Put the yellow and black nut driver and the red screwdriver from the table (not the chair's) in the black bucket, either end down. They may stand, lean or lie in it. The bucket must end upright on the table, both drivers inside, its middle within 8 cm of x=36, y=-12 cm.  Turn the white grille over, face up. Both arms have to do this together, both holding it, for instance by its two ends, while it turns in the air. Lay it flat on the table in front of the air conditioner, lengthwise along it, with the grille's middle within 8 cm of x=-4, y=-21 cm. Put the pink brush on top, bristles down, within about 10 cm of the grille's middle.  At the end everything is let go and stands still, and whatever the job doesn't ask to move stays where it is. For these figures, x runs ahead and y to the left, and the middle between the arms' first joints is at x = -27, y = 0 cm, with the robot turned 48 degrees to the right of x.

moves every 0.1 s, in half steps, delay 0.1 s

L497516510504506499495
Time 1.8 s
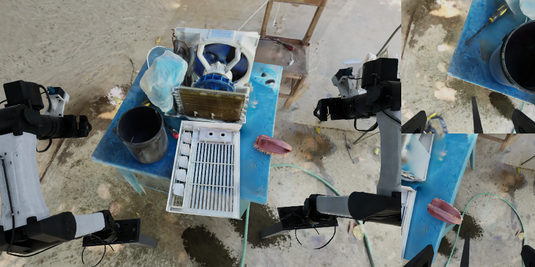C560 R607648355497588548600501506095 L397647342496588547600501507095

L495532521509512497495
L491554535515522495485
L490556550523530492488
L492542556529532492494
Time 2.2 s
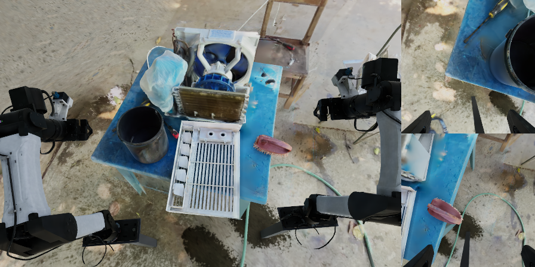C560 R607648355497588548600501506095 L395657343501588547600498502079

L494540563533536493488
L496542567536538494488
L498540562534536495494
L495542565533538493489
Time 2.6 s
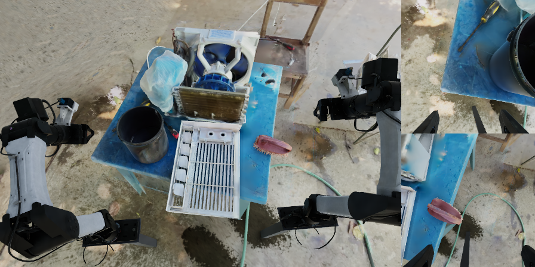C560 R607648355497588548600501506095 L393668350512583555599494488067

L494546568533538493489
L494544563532536493494
L496550561532536493489
L496548561535538492489
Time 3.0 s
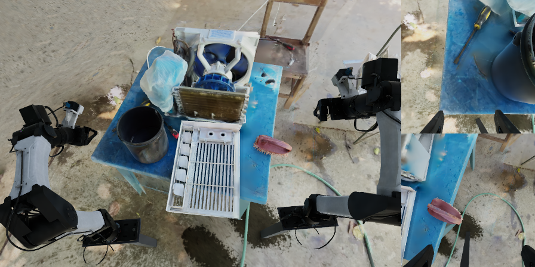C560 R607648355497588548600501506095 L392678358523577560596492473051

L494544557533536491494
L496550554533536491491
L498550556533538493491
L499550551533536491500
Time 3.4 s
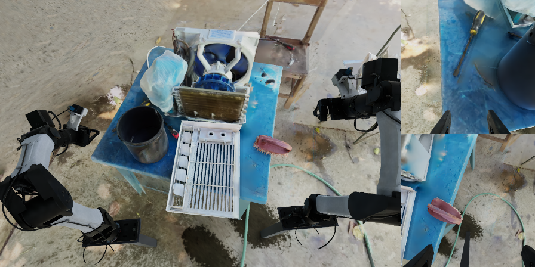C560 R607648355497588548600501506095 L389689366536569563590492458037

L498554549533536491495
L497554547533534491495
L497550546533534491500
L500526536527526493500
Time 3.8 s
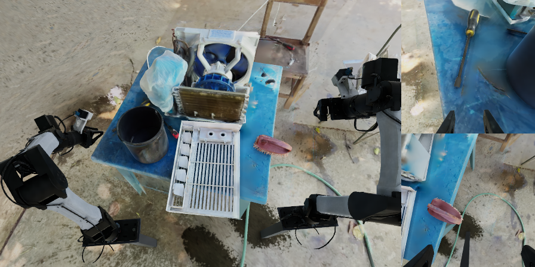C560 R607648355497588548600501506095 L388702372548562562583491445033

L497512533528522495500
L496504531526520495500
L495510529523518494500
L497516522518516492500
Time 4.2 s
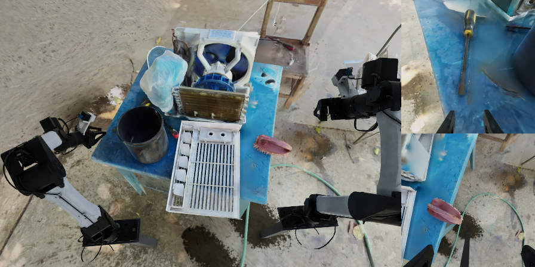C560 R607648355497588548600501506095 L387707376554556563578496437033

L501512515516514492500
L501504515514512493500
L500502513514510493500
L498502513512510492500
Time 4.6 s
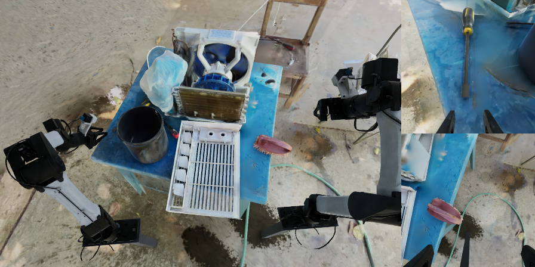C560 R607648355497588548600501506095 L387710378557554562574498433033

L500506511510510492500
L500506511509510490500
L501502504507508491500
L504498501505506490500
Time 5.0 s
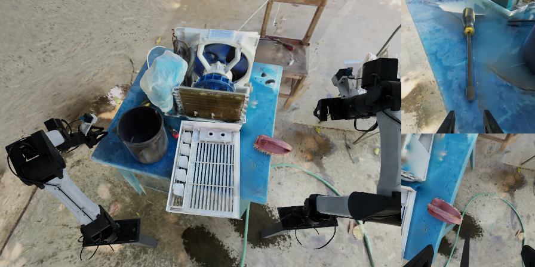C560 R607648355497588548600501506095 L386713380559552562572500431033

L505494496505504490500
L506492498503504490500
L506492498503502490500
L504494499503502490500
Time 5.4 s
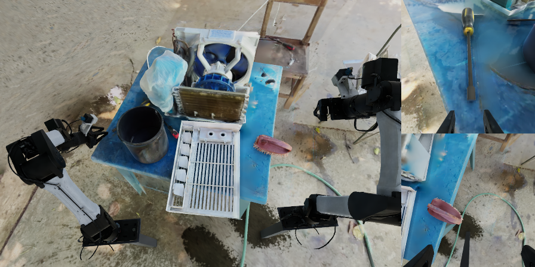C560 R607648355497588548600501506095 L387712380560551562572501430033

L503496497503502490500
L501498497502502493500
hold
hold
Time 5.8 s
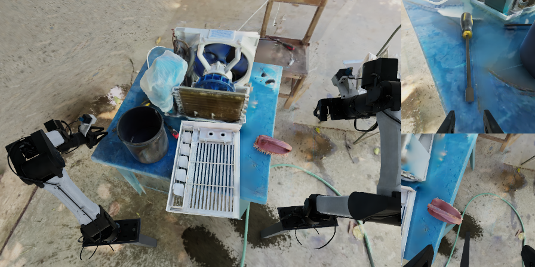C560 R607648355497588548600501506095 L387712380562548562571499430033

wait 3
L503504503
L506508506
L510512509498498501500
L513516512
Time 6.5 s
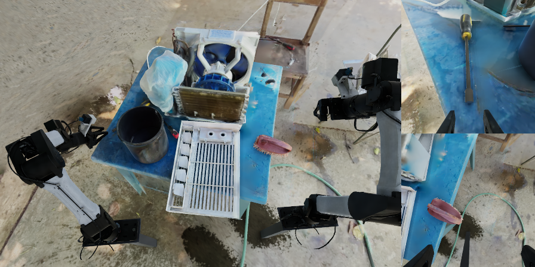C560 R607648355497588548600501506095 L387712380562547562571499430033

L514516510
L518520509498496501500
L519524506
L519526506496496499500
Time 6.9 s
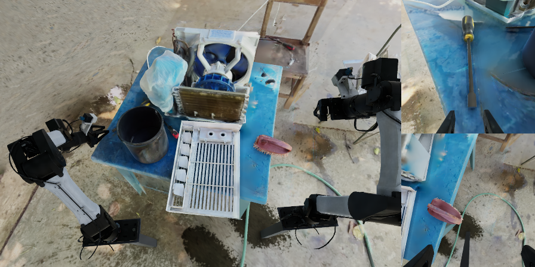C560 R607648355497588548600501506095 L388713381562546563571499430033

L517522511496496501500
L514522510496496501500
L513524508494496502500
L513526508494496502500
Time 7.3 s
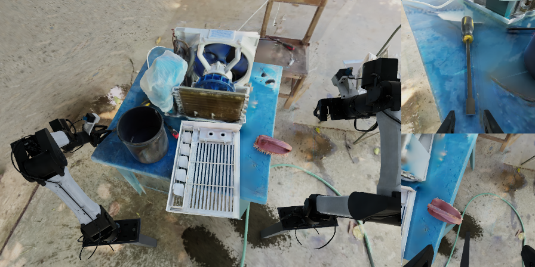C560 R607648355497588548600501506095 L390714383562545564572499430033

L515528507495496504500
L515528507495496504500
L513528508495496504500
L512528511495496504500
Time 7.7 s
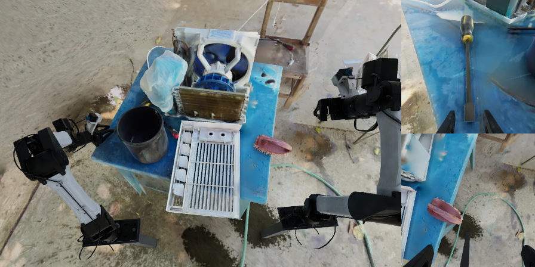C560 R607648355497588548600501506095 L392715385562545564572499430033

L512530511495496504500
L511526507495496504500
L508528506495496504500
L505528502495496504500
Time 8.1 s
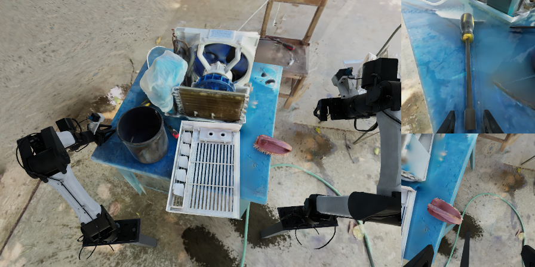C560 R607648355497588548600501506095 L393717386562546564572499430033

L506530500495496504500
L506532500495496504500
L509532501495496504500
L507530502495496504500
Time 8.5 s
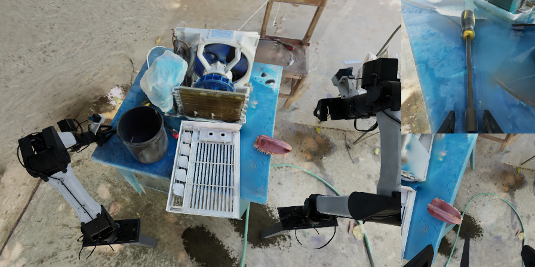C560 R607648355497588548600501506095 L393719386562546564572499431033

L506524500495496504468
L506520498495496504468
L507522495495496504488
L507522495495496504488
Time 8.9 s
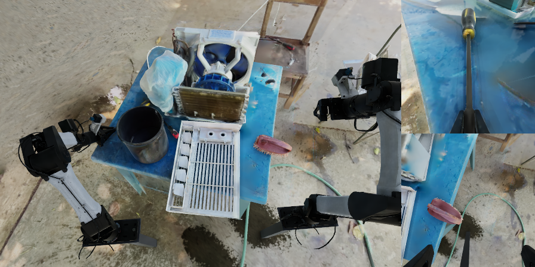C560 R607648355497588548600501506095 L393720387562545564572500431013

L500500500500500500488
hold
hold
hold
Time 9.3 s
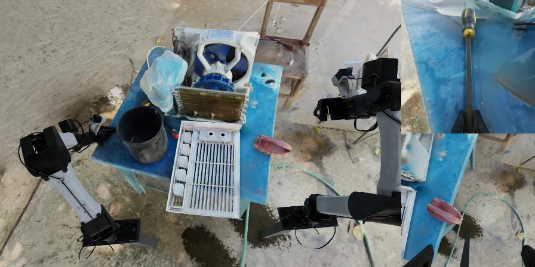C560 R607648355497588548600501506095 L393720387562545565572500431013

L494494494
L487486486
L475468471
L462450456
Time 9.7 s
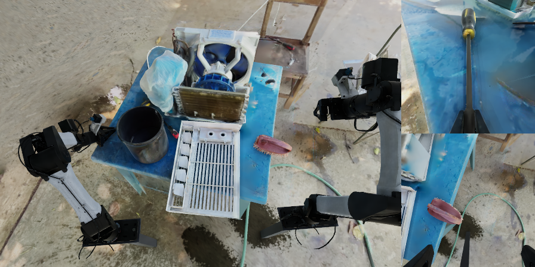C560 R607648355497588548600501506095 L393720386563545563572499430013

L459418444504498505490
L463388443508498510490
L480358443512500515490
L494348441512502515490
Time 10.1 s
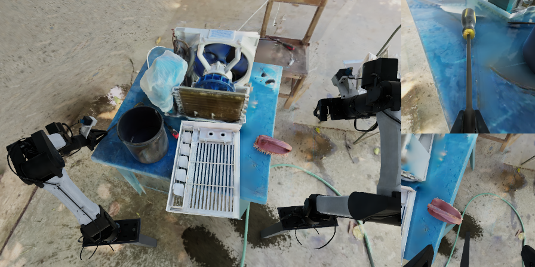C560 R607648355497588548600501506095 L385709377559548565574500433013

L502352434507502514490
L503362429505500513490
L501364430505498513490
L498358433505498515490
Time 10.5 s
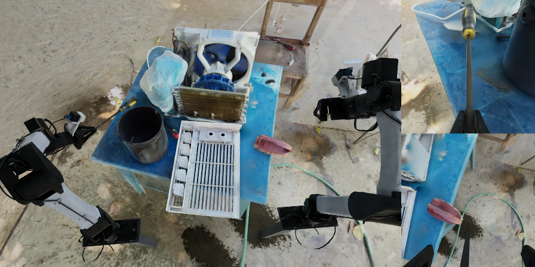C560 R607648355497588548600501506095 L385689368555551566574507433013

L502354432506498517490
L507354428506498517490
L523368414506498517490
L536380403504498518490
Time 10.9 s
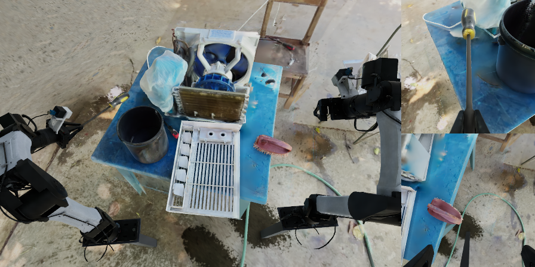C560 R607648355497588548600501506095 L383668358548555569574516435013

L551408404504500518490
L558428410503500516490
L558446418503500516490
L559466420503500514490
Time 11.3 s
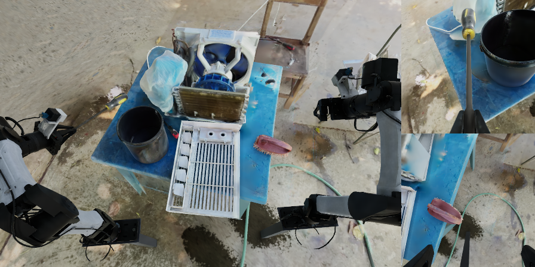C560 R607648355497588548600501506095 L391655345542558570572525436013

L562482421502498512490
L559488427502498512490
L545490446503498508490
L536490456503498508490
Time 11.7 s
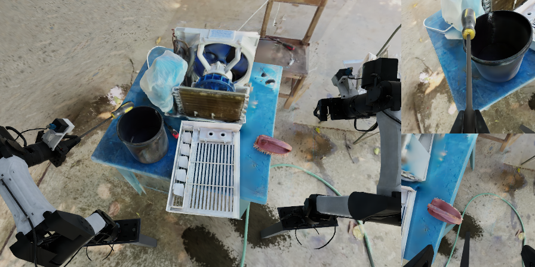C560 R607648355497588548600501506095 L400653334537560570571531436013

L530494464502498506490
L528496465502498506490
L527494467504500505490
L524494472506500504490
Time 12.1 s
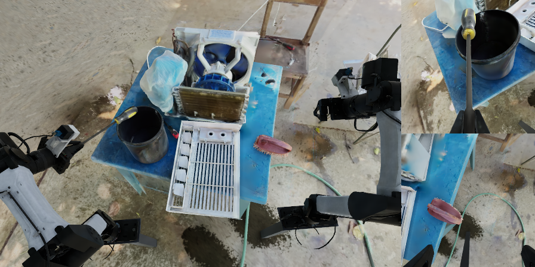C560 R607648355497588548600501506095 L403652329535562570570533436013

L520496478
L519496481503498503490
L517494481
L518494483503498503490
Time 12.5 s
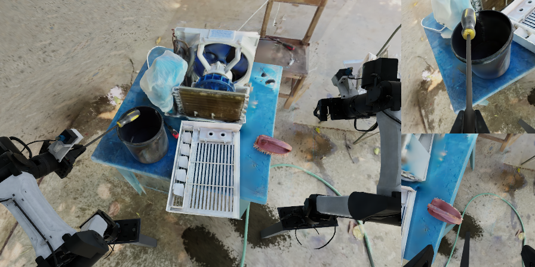C560 R607648355497588548600501506095 L406652326534562570569534436013

L518494483
L515496488
L510498492
L507498495
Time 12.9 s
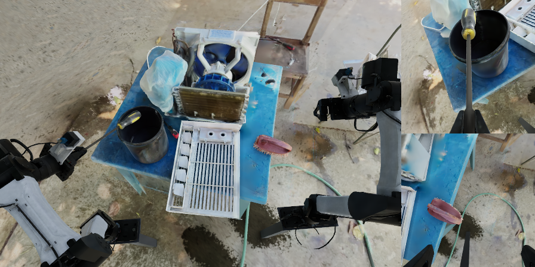C560 R607648355497588548600501506095 L407652324533563570569535437013

L508498497
L506496498
L506496498
L506494498
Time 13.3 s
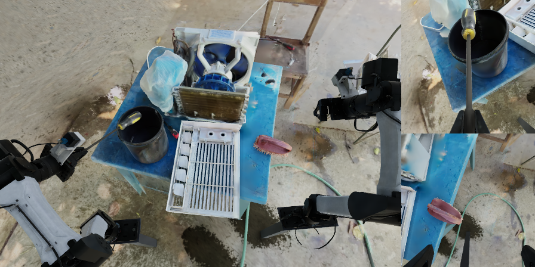C560 R607648355497588548600501506095 L407652324533563570569534437013

L504494501
L503496501
L501496504
L499498504
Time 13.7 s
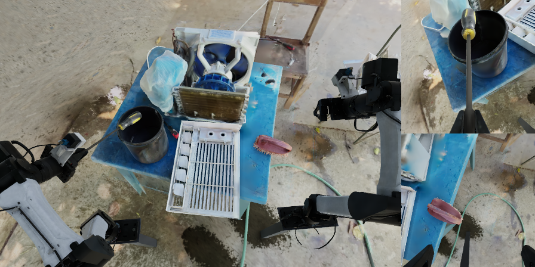C560 R607648355497588548600501506095 L408652324533563571570535437013

L499496504
L501496502
L501496502
hold
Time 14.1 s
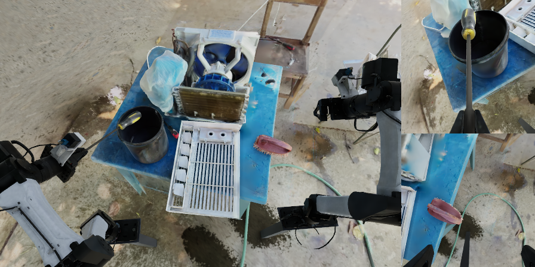C560 R607648355497588548600501506095 L408652324533562571570535437013

hold
hold
hold
hold
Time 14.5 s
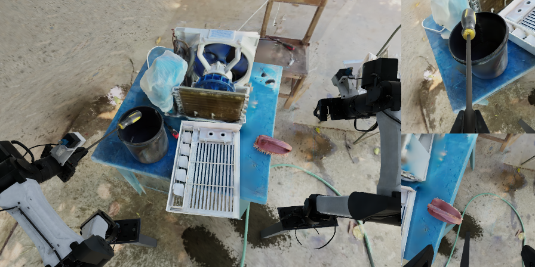C560 R607648355497588548600501506095 L408651324533562571570535437013

hold
L506500504498498505490
L511502509494496506490
L523506517484490510490
L527512522476482515490
L523516530469472519490
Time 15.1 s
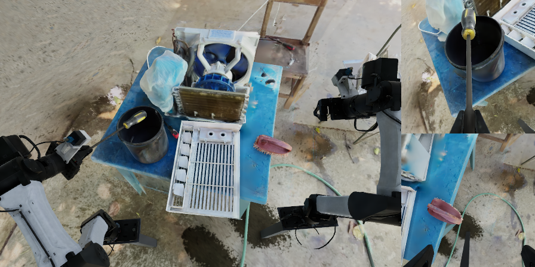C560 R607648355497588548600501506095 L415651325536565567565534432013

L513516538467460522490
L504510547467452528490
L501508557468446530490
L499512559469444532490
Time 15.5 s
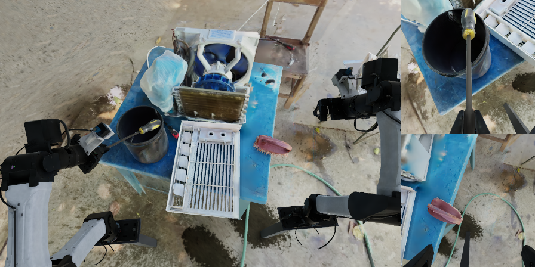C560 R607648355497588548600501506095 L425654329526580554566526429013

L502522554468446530490
L502526548470448529490
L501524544472450529490
L497524539476454528490
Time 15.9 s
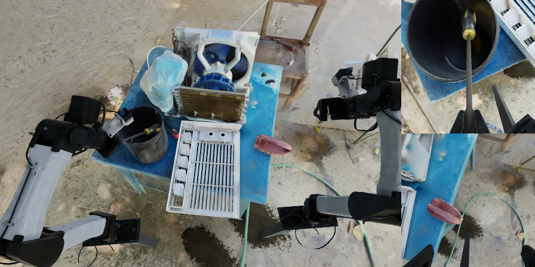C560 R607648355497588548600501506095 L431661337510593536575517436013

L493526534479458524490
L488522525483466523490
L482508517492474520490
L482504517496480518490
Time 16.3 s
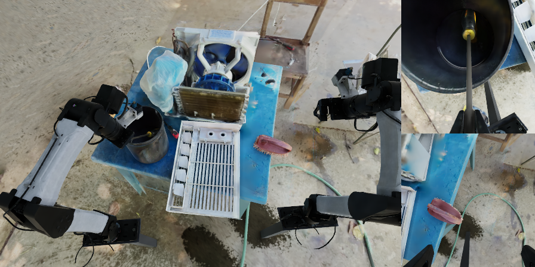C560 R607648355497588548600501506095 L434666341502598522583511445013

L484502514496484518490
L487504517496486518490
L489508517496488518490
L488508513496488520490
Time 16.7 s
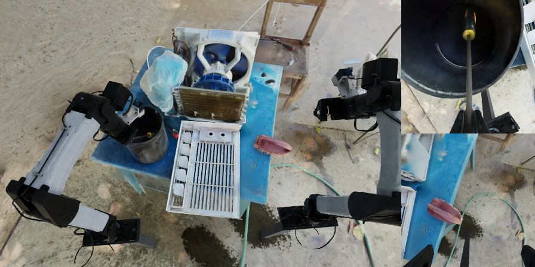C560 R607648355497588548600501506095 L435668343500599516586508449013

L486506513496490520490
L486504515496490520490
L483502512500492519490
L482498508502494518520
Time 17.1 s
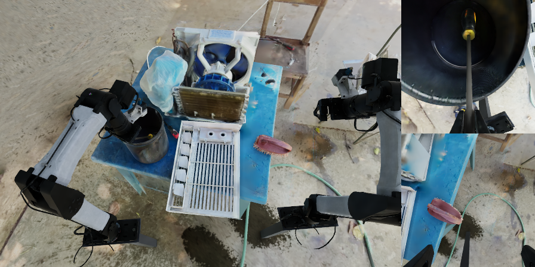C560 R607648355497588548600501506095 L437670344498599511587507452013

L479494505504496518520
L479494505504498518517
L478496503504498518500
L478496503502498518500
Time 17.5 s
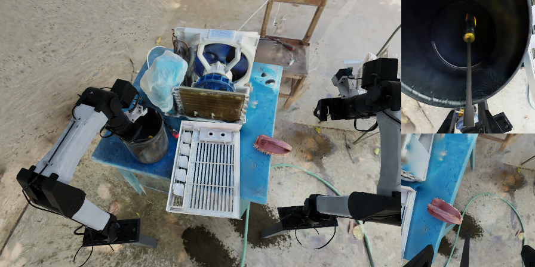C560 R607648355497588548600501506095 L437670345498599512588507453032

L480498503502498518500
L482498502503498514500
L483502500500500513500
L487504500499500509500
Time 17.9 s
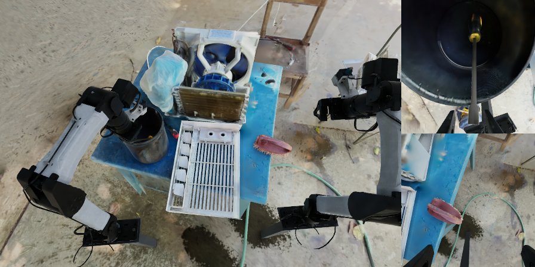C560 R607648355497588548600501506095 L435669345493599514588513454032

L493504498
hold
hold
hold
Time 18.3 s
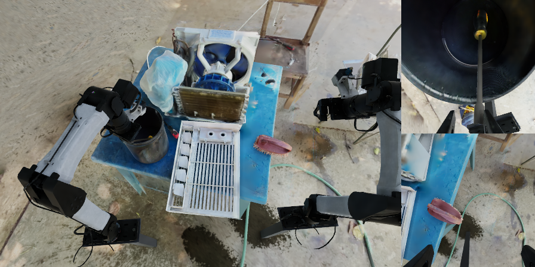C560 R607648355497588548600501506095 L434669345490599514587516454032

hold
L502494499502496495500
L503486497505490490500
L505474496511480483500
L504460494517472475500
L503448497522466471500
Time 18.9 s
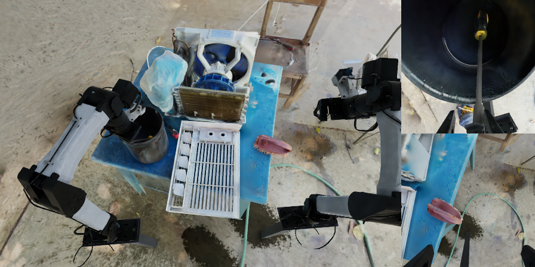C560 R607648355497588548600501506095 L434668345492599515590514459032

L497444499525464468500
L483462523524462471505
L470480547522460473505
L457506564516468480509
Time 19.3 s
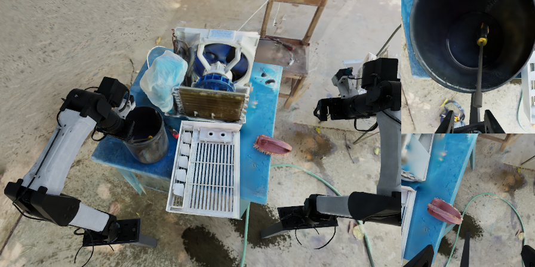C560 R607648355497588548600501506095 L431662346500597524597506477037

L456522568512476485507
L464528567509486490500
L479524554508494493500
L482520546506496494507
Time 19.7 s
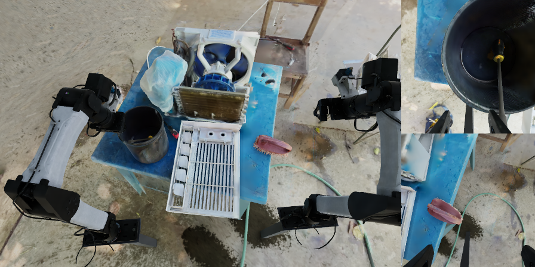C560 R607648355497588548600501506095 L424666354500597526599503490043

L482514540507498495507
L480514539507498495500
L483512538507498495500
L486508532507500495500
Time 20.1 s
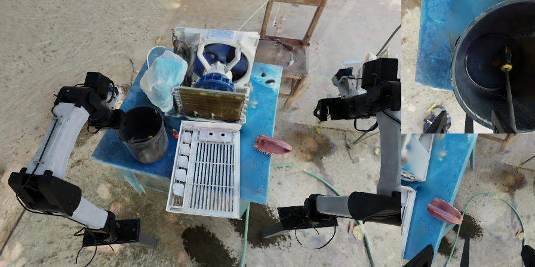C560 R607648355497588548600501506095 L421669358500596527600502493050

L489508529505500496500
L488506527505500496500
L488504527507500495500
L486502528508500497500
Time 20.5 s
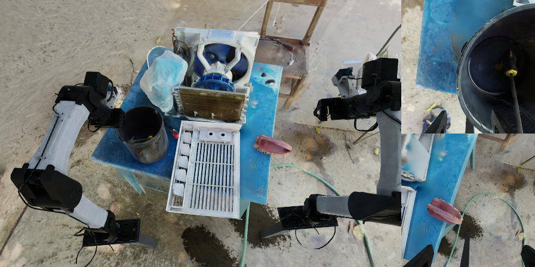C560 R607648355497588548600501506095 L419671360500597526600502494050

L490498527509500497500
L493498523508502497500
L496496518508502497500
L497496516508502497500
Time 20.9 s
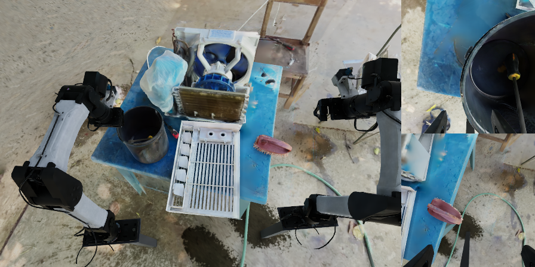C560 R607648355497588548600501506095 L418672362500596527600502494050

L497494516507500495500
L496496514507500495500
L498496511
L501498508
